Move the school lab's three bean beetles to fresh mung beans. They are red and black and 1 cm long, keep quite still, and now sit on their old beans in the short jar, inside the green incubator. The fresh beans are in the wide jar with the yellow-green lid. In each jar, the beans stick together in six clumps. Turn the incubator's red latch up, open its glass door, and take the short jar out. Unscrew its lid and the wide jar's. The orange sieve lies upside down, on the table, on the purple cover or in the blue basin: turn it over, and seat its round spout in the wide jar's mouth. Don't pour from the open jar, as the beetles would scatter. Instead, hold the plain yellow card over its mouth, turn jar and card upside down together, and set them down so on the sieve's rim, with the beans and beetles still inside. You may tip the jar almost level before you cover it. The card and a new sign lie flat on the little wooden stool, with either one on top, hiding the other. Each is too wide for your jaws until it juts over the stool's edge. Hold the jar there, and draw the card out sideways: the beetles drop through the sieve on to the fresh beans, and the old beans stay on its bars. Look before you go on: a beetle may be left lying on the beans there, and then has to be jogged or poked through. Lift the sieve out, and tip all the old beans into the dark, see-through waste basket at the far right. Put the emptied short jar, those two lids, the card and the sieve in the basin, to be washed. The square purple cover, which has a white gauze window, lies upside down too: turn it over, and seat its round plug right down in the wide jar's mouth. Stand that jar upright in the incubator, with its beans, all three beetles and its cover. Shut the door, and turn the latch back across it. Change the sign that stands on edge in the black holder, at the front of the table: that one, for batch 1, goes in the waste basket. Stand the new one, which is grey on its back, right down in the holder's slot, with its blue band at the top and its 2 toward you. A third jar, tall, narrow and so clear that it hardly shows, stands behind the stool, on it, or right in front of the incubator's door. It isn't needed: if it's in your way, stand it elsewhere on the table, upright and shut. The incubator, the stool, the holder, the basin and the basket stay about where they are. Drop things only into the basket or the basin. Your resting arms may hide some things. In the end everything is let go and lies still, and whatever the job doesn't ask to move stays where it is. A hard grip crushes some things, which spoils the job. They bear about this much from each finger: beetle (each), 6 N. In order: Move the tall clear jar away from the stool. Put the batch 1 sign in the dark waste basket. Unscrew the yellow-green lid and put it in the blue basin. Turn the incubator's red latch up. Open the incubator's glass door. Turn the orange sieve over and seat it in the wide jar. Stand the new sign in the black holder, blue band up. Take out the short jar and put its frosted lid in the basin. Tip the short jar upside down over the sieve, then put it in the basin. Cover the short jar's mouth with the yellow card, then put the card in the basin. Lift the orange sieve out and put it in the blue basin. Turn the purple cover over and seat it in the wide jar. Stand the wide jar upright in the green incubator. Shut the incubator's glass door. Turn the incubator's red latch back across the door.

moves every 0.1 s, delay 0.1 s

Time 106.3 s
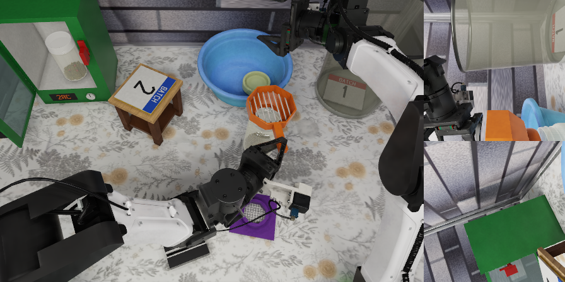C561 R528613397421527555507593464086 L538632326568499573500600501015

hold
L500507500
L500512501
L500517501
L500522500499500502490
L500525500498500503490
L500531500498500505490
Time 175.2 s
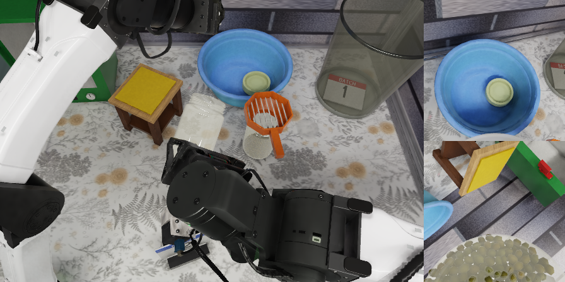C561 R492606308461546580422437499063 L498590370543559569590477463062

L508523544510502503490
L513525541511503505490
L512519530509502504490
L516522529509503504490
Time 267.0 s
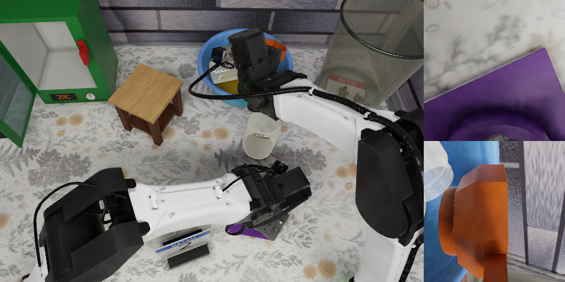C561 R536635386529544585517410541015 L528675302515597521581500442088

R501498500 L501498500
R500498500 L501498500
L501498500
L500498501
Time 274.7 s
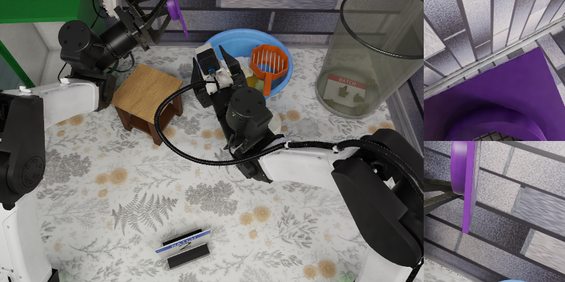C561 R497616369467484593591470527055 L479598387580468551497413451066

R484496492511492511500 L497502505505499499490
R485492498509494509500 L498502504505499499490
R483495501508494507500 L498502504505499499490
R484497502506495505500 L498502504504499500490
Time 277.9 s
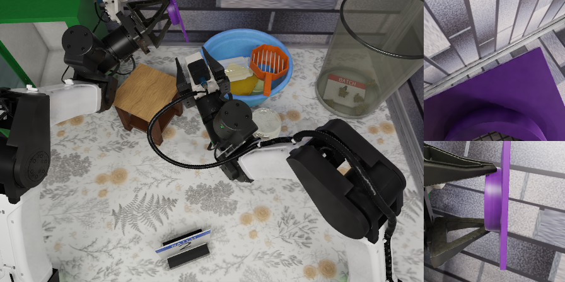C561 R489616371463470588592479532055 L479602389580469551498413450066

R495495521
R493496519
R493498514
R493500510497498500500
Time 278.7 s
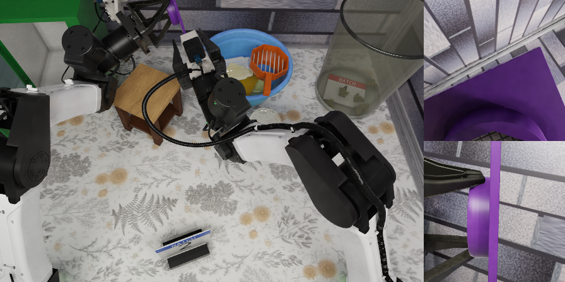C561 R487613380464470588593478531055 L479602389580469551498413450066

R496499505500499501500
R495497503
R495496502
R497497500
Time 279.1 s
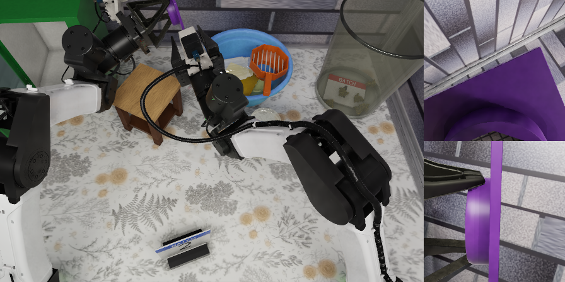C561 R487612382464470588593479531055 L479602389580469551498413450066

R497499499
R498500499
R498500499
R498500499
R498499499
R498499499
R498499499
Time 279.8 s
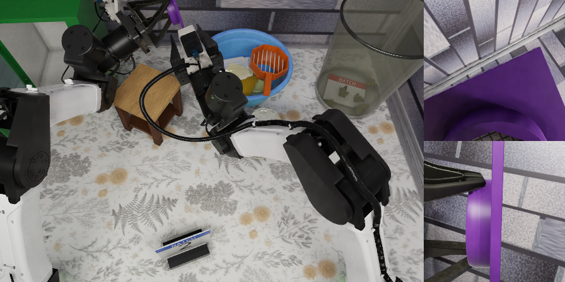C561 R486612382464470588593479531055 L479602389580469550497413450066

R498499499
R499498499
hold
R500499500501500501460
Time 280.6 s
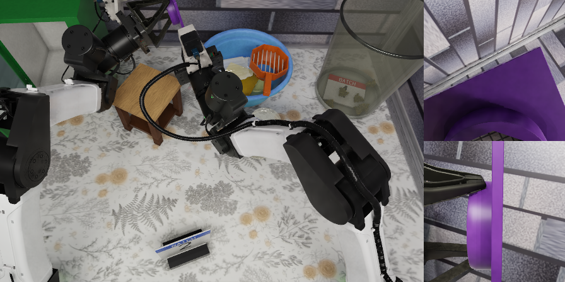C561 R486612382463470588593480532005 L479602389580469550497413450066

hold
hold
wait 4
L500499499501500500529
L500499499501500500529
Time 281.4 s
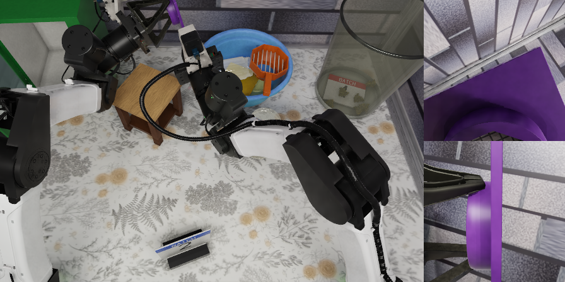C561 R486612382464470588593480532005 L479602389580468551497413450068

L496495490503501500524
R501496499 L491493483503502501500
R502491497502499499497 L483501477503500502500
R503487495504498498497 L476507473503499503500
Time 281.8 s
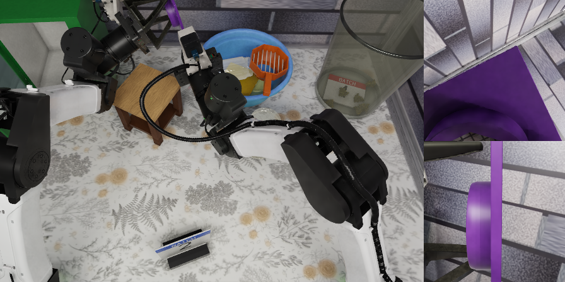C561 R486613382463471588593480532005 L478603387580467550497414448093

R510480492508496495497 L490506470506493506500
R516472488511495492497 L509504469509489509500
R526471487513494488497 L525503468511488512500
R531463485515493488497 L535502468512489514500
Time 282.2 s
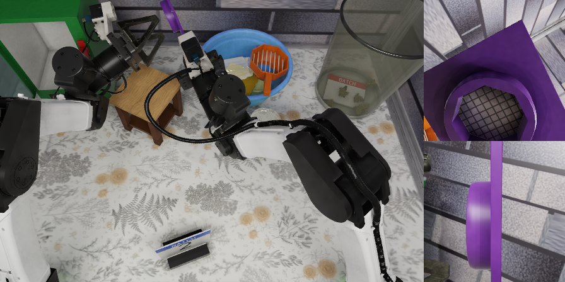C561 R486616382459472587590475535005 L474609382579471555503414449093

R529460483516492488497 L533506472510488515500
R527465480516492487497 L526512474508487516500
R525472477515491485497 L523516474507487517500
R524478476514492485497 L520516474507489517500
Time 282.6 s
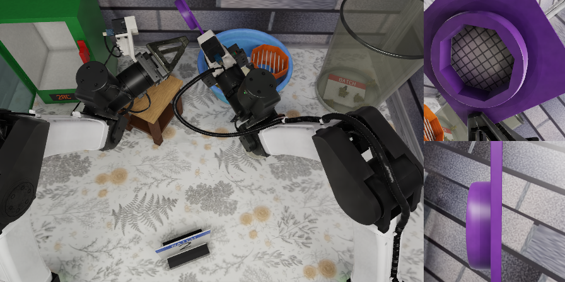C561 R497612380449472582583458537005 L488611370578476558519421441093

R526481474514491485497 L519518472508490518500
R528481470515491485497 L517520471508490519500
R524482471514491486497 L513518474507491517500
R525483467514491486497 L513520475508493519500
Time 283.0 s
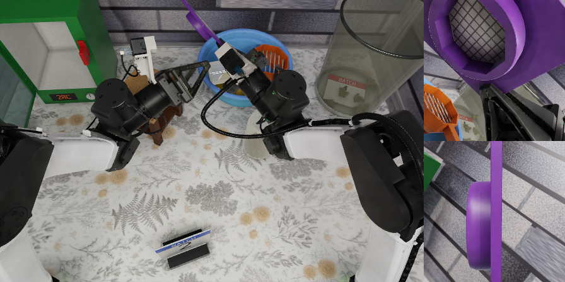C561 R506614375439476575572443540005 L496617361577484562535430438093

R526485464515490484497 L513523476509493520500
R522487466514491486497 L510522479508494518500
R521490469514492487497 L512528480506495518500
R518493471514493486497 L511531482506496518500
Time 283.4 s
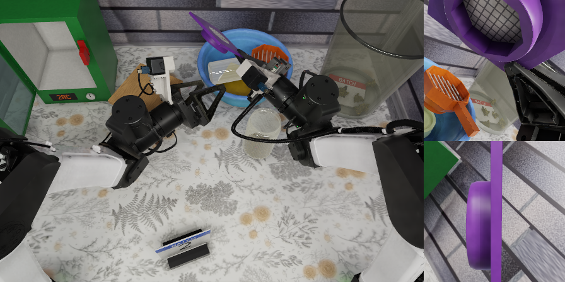C561 R515614368430480569559430540005 L502624355576492564548441435093

R519498471513493486497 L511536483506496519500
R522502474514495483497 L512541479506497522500
R523506477514495481497 L513547477507497524500
R516504482512496485497 L508543482504497521500
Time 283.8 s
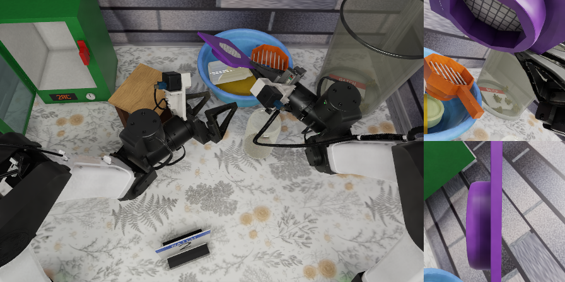C561 R522617363424484563547419536005 L508630349576498565557454432093

R515507482513495484497 L507544480505498522500
R516511481514495482497 L506544478507498524500
R522515478515494480497 L507546473509499526500
R525516476517494479497 L508549469509500528500
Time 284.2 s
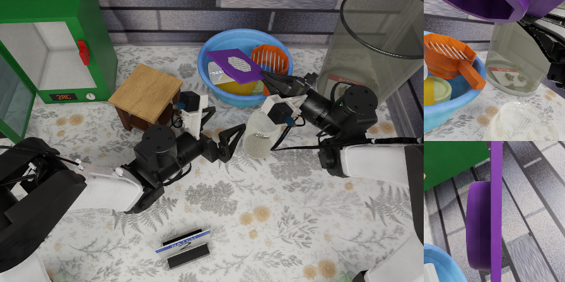C561 R528621359420490559532409528005 L512639343575506566565470430093

R524515472518492479497 L507544472510500526500
R522515469519491480497 L506538476511500523500
R521515468519491481497 L508531486510500516500
R519513470518491484497 L508524494509500511500
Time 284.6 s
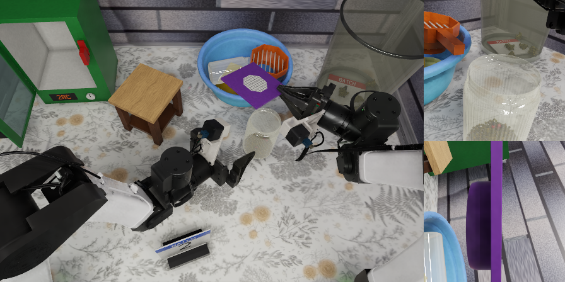C561 R537627354416496554513402514005 L517649334574515566567491426093

R513509475514492488497 L506515499507500506500
R508509481510494491497 L504504502505500502500
R505510485508496494497 L503497501504500500500
R504513487505497496497 L503499499
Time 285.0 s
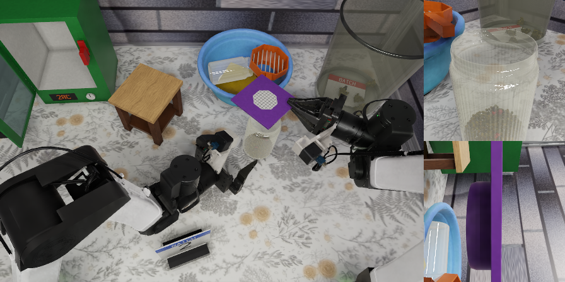C561 R542630349413499548501400501005 L519654334573516567568499426093

R505514490504498497497 L502503499
R504514493502499498497 L501506498
R503512495500500499497 L500506498
R502511496498500500497 L498505498
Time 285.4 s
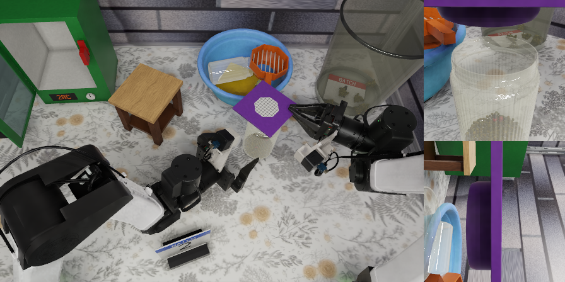C561 R543633347412499547499400497005 L520654335573515567568500427093

R502512497496501500497 L497505499499500501500
R502514498494501501497 L496505500
R502512498495501501497 L497505499
R502510498495501501497 L498505498
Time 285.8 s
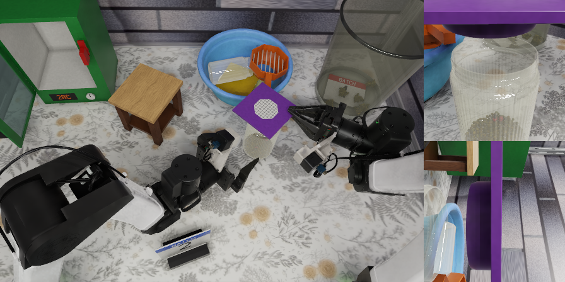C561 R543635347412500547499400497005 L520654335573515567568500427093

R502507497496501500497 L498505498
R502505497497501500497 L498505498
R502505497497501500497 L498505498
R502505497497501501497 L498505498
R502504497497501501497 L498505498
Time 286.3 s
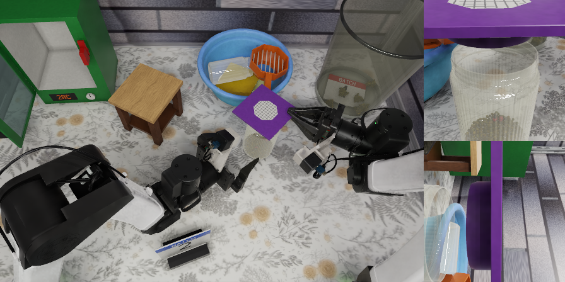C561 R543636347412500547499400498005 L520654335573514567568500427093

R502502498 L498505499
L498505499
L498505499
L498504499
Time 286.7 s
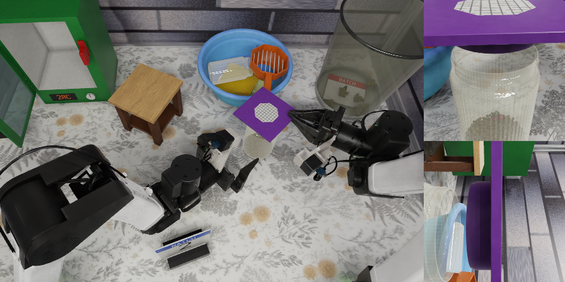C561 R544637346412501547499400500005 L520654335573515567568500427093

L498502499
hold
hold
hold
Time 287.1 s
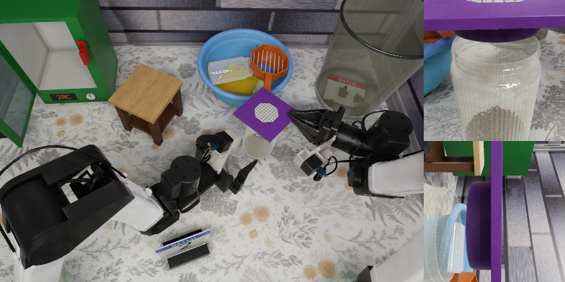C561 R544637346412501547500400501005 L519655335572516567568500427093

hold
R501500502502500499497
R503501504
R504504505
R503507504
R502510504500499499497
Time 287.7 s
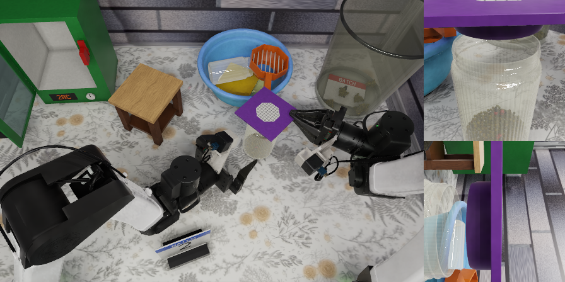C561 R545638347412501548500400502005 L519655335572516567568500427093

R501508503
R501504503
R500503503
R500503503
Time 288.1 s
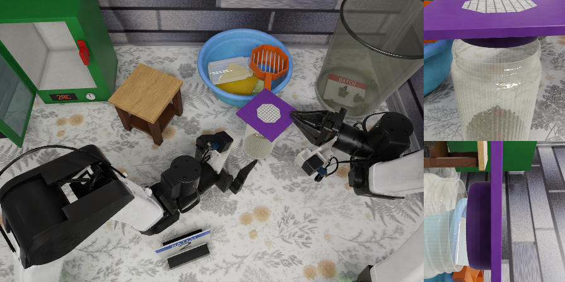C561 R546639347413502549500400503005 L519655335572516567568500427093

R499503503
R499503503
R499502502
hold
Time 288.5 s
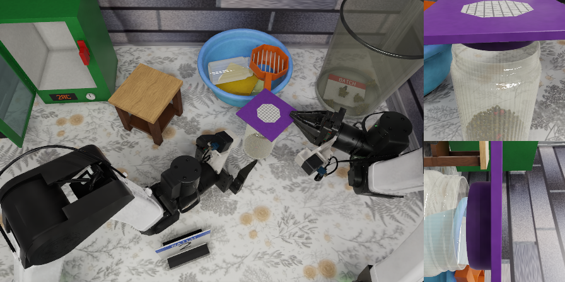C561 R546640348413502549499400503005 L519655335572516567568500427093

hold
hold
hold
R499500499
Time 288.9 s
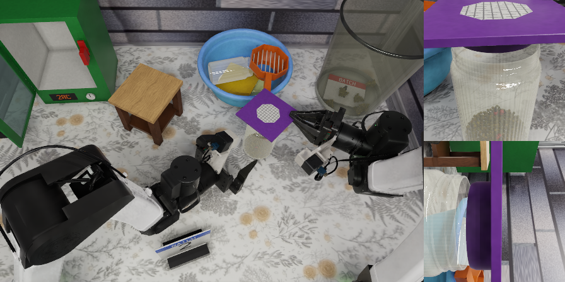C561 R546640348412502548499400501005 L519655335572516567568500427093

R499501499
R499502499
R499503499
R499502499
R499501499
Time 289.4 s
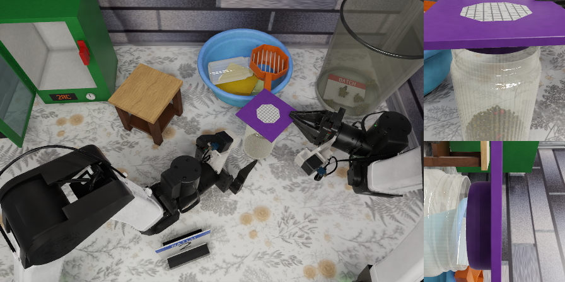C561 R546641348412502548499400501005 L519655335572516567568500427093

R499501499
R499501499
R499501499
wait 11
R499501500
R499500499499501500497
hold
R499499500
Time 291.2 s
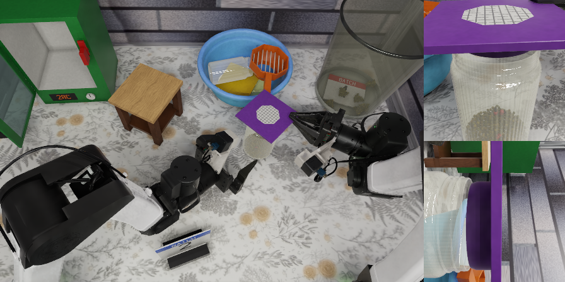C561 R545641347412502548499400502005 L519655335572516567568500427093

R499496501
R498496501
R498495501
R497499501501501499497
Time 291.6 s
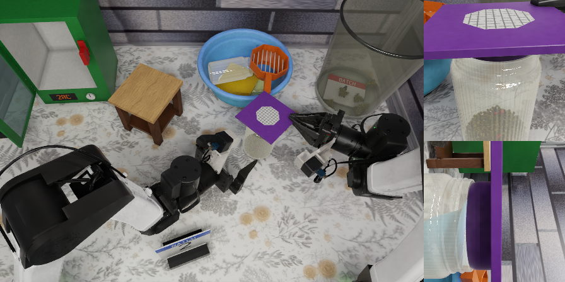C561 R545642347412502548499400503005 L519655335572516567568500427093

R498502501
R498502501
R499504501
R499506501
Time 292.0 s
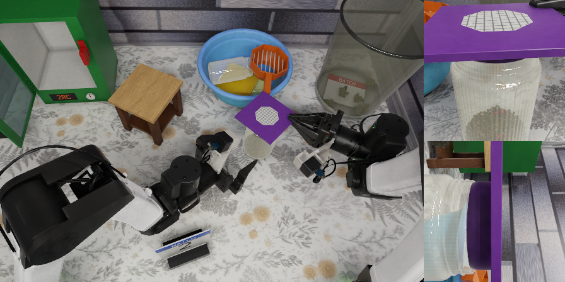C561 R545642347413502548499400502005 L519655335572516567568500427093

R499509501
R499510501
R499508500
R500505500
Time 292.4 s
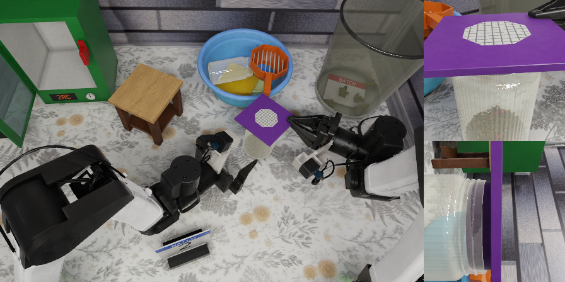C561 R545644347413503548499400503005 L519655335572516567568500427093

R500503500
R500503500
R500503500
R500503501
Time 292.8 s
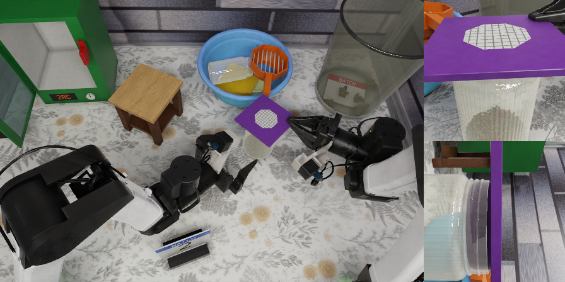C561 R545645347413502549498400502005 L519655335572516567568500427093

R500503501
R500503501
R500503501
R500503501
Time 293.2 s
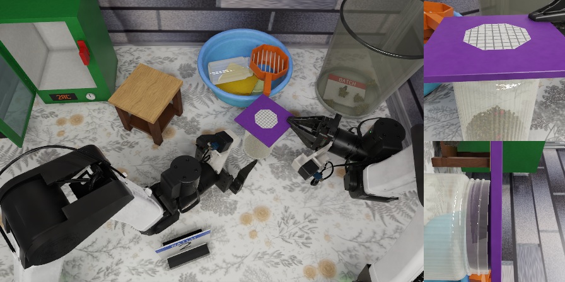C561 R545645347413502549498400500005 L519655335572516567568500427093

R500503501
R500503501
R500503501
R500502500
R500502500
R501502500
R501502500
R501502500
R500502500
R500502500
R501502500
hold
R500501500499500500537 L503499503501499499500
R500501500499500500537 L505498506502497497500
R501497498501499500525 L512500511503496496500
R501490497505497500500 L518502515505495494500
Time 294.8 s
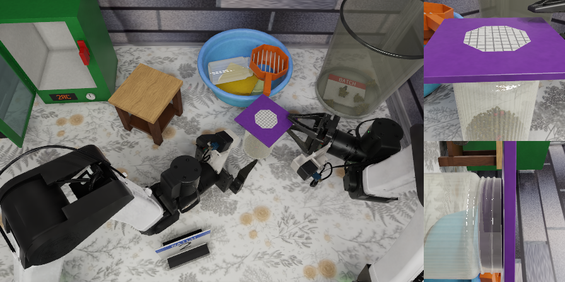C561 R545647347413504550498400505040 L520654335572515567568500427093

R507486491507496499500 L521508518505495495500
R513482485509494499500 L521514517504496496500
R527483482507497499500 L519512517504498497500
R533483481507499499500 L517509518504499496500
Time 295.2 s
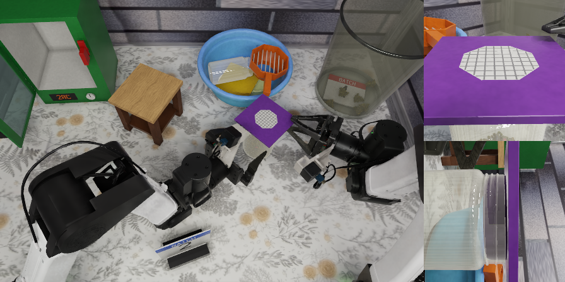C561 R548648346413504550498400505040 L526655340571507570570500429093

R526482484507498499500 L512509513503499497500
R522482489507499498500 L510510511503499498500
R519481493507500498500 L507512509
R520481495507502498500 L507512510502499500500
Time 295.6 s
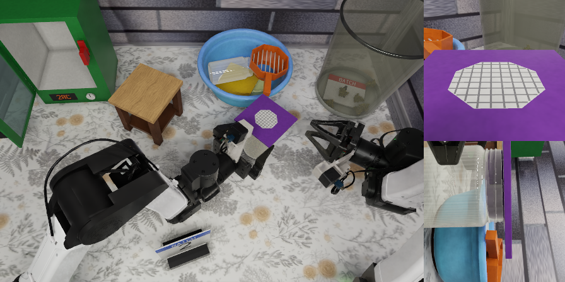C561 R559647344416504554499400506040 L530654344571502570570499429093

R517483495506502498500 L506513509
R513485495505501498500 L505514509501499500500
R508485495506499498500 L503514507
R506487497505499499500 L503515506
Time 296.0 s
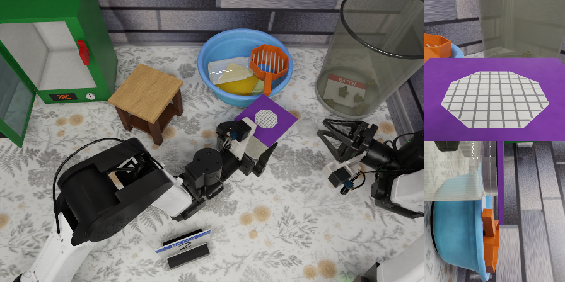C561 R565646344419504559499400505040 L532654345571499570570499429093

R506489498505499499500 L503514505
R507490499504500499500 L503514505
R508492500503501499500 L503515505
R508494500502501499500 L504517505
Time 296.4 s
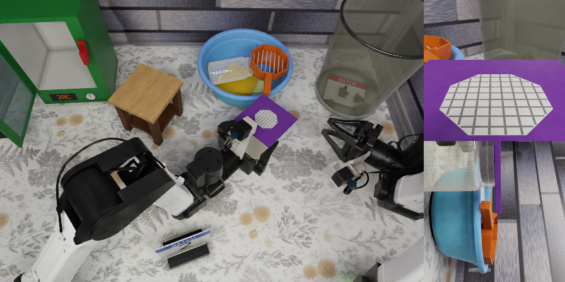C561 R567646344421503561499400505040 L532654346571499571571499429093

R505494500 L503517504
R503493499503500499500 L502516504
R502491499504499499500 L501516503
R501490499504499499500 L501515503
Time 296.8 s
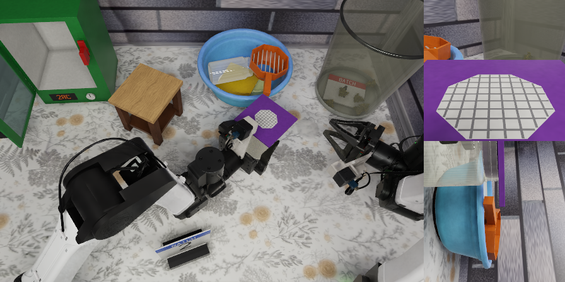C561 R568646344421504562500400506040 L533654346571498571571499429093

R501490499505499499500 L501516503
R501490499504499499500 L501514502
R501491499504499499500 L500508502
R500494499
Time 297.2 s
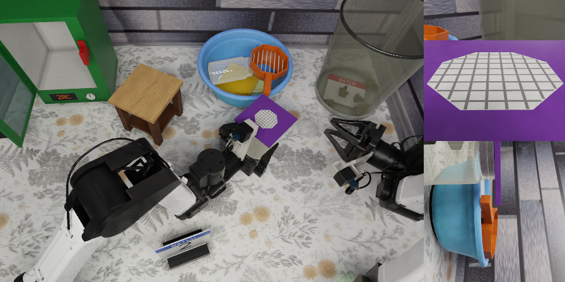C561 R569645344422503562499400505040 L533658347571501571571499429093

R500495500 L500497501
R500496500
R500498500
R500498500
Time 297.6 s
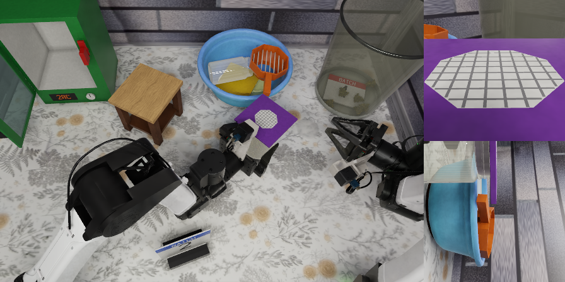C561 R569644344422503562499400503040 L533658347571500571571500429093

hold
hold
L500500500500499500460
L500500500500499500460
